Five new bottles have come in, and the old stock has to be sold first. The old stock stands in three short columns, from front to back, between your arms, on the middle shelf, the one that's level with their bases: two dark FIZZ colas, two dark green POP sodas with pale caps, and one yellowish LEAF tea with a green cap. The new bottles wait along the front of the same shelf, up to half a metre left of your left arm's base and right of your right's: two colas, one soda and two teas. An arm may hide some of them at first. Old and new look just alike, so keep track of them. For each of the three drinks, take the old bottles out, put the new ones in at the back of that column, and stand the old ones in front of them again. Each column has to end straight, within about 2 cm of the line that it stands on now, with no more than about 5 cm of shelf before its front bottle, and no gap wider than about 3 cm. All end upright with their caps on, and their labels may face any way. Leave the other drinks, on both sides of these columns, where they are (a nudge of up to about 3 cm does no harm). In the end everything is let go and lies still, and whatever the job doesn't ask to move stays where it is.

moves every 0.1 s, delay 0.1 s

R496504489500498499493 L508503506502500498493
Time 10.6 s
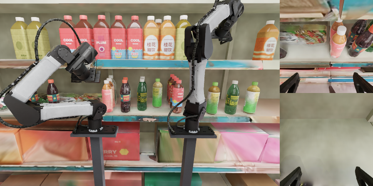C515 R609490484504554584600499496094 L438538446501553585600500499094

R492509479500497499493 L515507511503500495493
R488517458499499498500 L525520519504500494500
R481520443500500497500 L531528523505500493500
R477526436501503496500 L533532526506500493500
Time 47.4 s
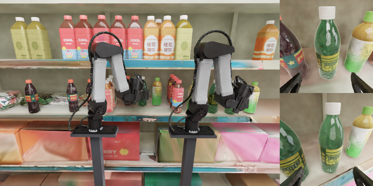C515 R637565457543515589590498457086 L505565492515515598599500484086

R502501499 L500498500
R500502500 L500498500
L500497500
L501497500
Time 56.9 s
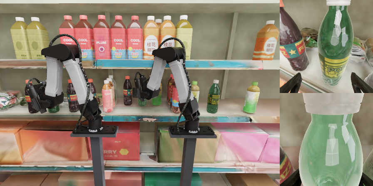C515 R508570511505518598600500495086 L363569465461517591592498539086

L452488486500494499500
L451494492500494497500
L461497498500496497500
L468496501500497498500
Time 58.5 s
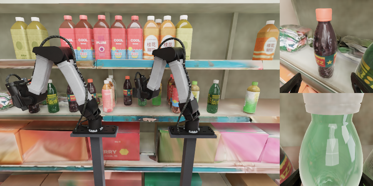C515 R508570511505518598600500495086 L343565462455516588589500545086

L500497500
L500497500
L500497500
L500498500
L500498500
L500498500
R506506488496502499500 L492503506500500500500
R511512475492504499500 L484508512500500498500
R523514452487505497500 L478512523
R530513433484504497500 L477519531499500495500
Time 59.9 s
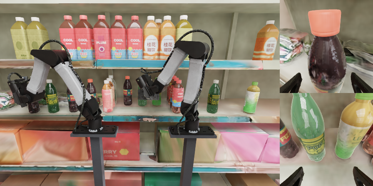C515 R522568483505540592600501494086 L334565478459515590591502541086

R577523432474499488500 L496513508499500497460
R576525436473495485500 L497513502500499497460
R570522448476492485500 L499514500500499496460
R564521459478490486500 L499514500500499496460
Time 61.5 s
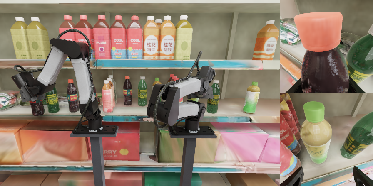C515 R595563463531543585595492469086 L359559458449530580584500554062

R543480505524491488500 L581495495492490498490
R534481501520493489500 L579500499492489497490
R521487499514495492500 L571501500493488498490
R516496496509498496500 L563503498495485498490
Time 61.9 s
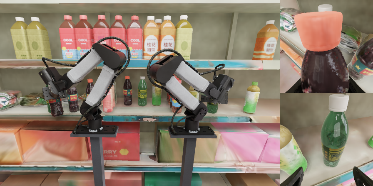C515 R611565461534530589593498465086 L388560457444540573580502560062

R505497498506497497500 L555499497498485499490
R498498501505496498500 L552495497500484499490
R493496503504495498500 L544489496503486498490
R492497503503496499500 L536485495506487498490
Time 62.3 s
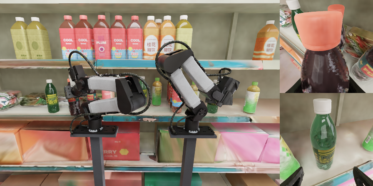C515 R615564460536526590593497464086 L413561462446543572581503558062

R492500502502496500500 L526481491508487497490
R492501502502497501500 L519471490513486499490
R493501502502497501500 L518465492517488498490
R495501501 L518466494518490497490
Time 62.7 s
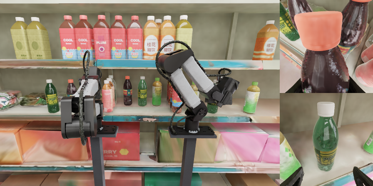C515 R614564461534525591594498466086 L430565461456552574586501551062

R497499501 L519469495518494495490
L519472496518497495490
L527470501520502494490
L534467508523506492490
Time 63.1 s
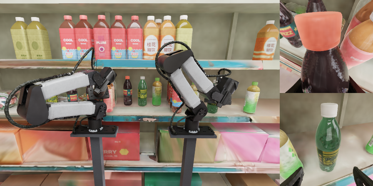C515 R613564461533523592594498467086 L446564460473552581594495535062

L547465516525508494490
L558464523527509494490
L559463532527506496490
L558461539528503495490
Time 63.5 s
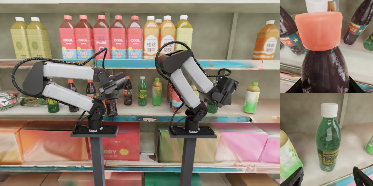C515 R613564461533524592594498467086 L465562463491545589599492514062

L546461544528500494490
L537461547527498495490
L526458549527497494490
L522455550527498492490
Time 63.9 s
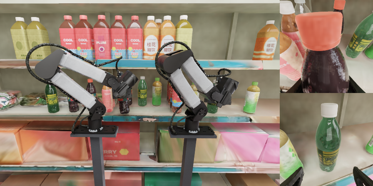C515 R613564461533524592594498467086 L479561474494532594599494508062

L517457550527499491490
L514460549527501491490
L509467546525501492490
L506471543523501492490
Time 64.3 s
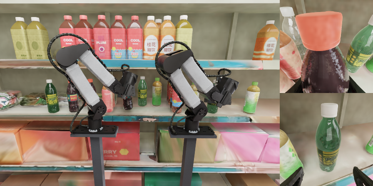C515 R613564461533524592594498467086 L482561487493522597600496508062

L504473536521501492490
L503473528519502492490
L504469522516503491490
L503471521513502492490
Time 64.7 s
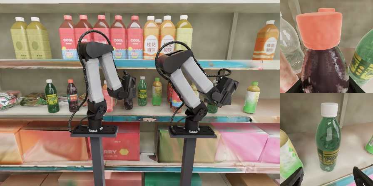C515 R613564461533524592594498467086 L483564496494516598600498507062

L503471522512502493490
L504471525512502493490
L504470525512502493490
L503470525512502493490
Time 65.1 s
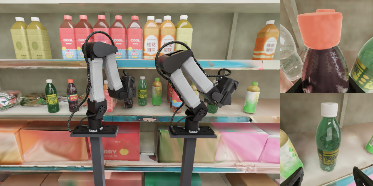C515 R613564461533524592594498467086 L483564502495515599600497505062

L503470525512502494490
L503469525512502494490
L502469525512501494490
L502469525512501494490
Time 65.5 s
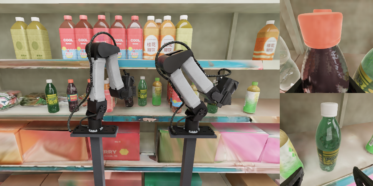C515 R613564461533524591594498467086 L483564508497515599600497504062

L501467524513501494490
L499466523514500494490
L498468517514499493490
L497470512514498493490
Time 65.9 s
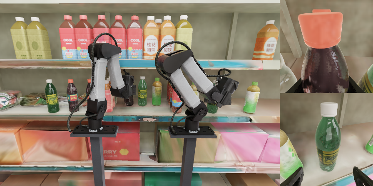C515 R613564461533524591594498467086 L483564513497515599600497503062

L498481507510498495490
L497492505506499498490
L496505502501499501526
L495518500495500504526
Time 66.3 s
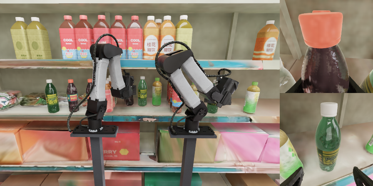C515 R613564461533524591594498467086 L483564513497512599600496503064

L495518499494500503522
L496513499496500503500
L496508499497500502500
L496507499
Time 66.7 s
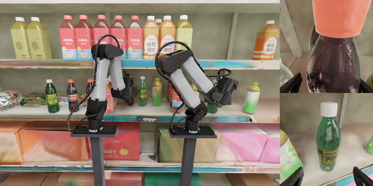C515 R613564461533524591594498467086 L483567513497515599600498504086

L497506499
L497506499
L497505499
L498505499
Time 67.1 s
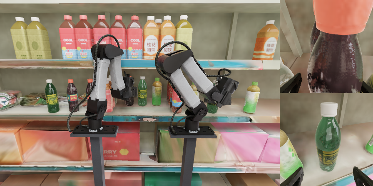C515 R613564461533524591594498467086 L482567514496516599600499504086

L498504499
L499504498
L499502498
L499502498
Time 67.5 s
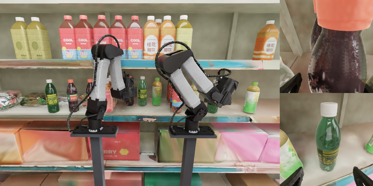C515 R613564461533524591594498467086 L482568514496517599600499504086

L499502499
L500501499
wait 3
L502498492501501499500
L504496485502501499500
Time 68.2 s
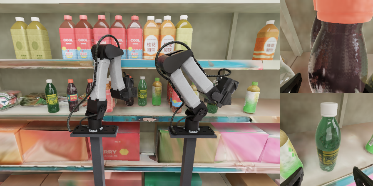C515 R613564461533524591594498467086 L482569513497517598600500503086

L508496475502505499500
L512493469502508499500
L513486474504511498500
L513483481505513497500
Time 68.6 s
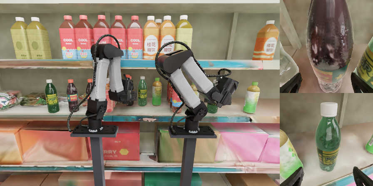C515 R613564461533524591594498467086 L484572503504521598600502496086

L511486498504513497500
L509489510503513498500
L507488524504510498500
L507486533504508498500
